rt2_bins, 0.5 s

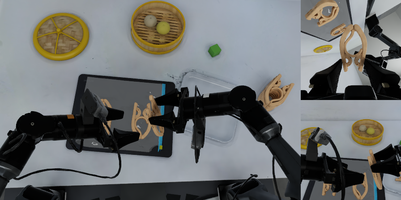R 214 -31 242, 6 91 -40, -89 23 40, 62. L 175 49 256, 13 -90 -42, 70 38 -60, 99. Camera 3 26 901, 34 -6 -94, -3 -100 5

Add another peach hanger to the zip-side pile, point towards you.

0 90 135 181 180 136 136 109 93 123 168 73 91 108 0
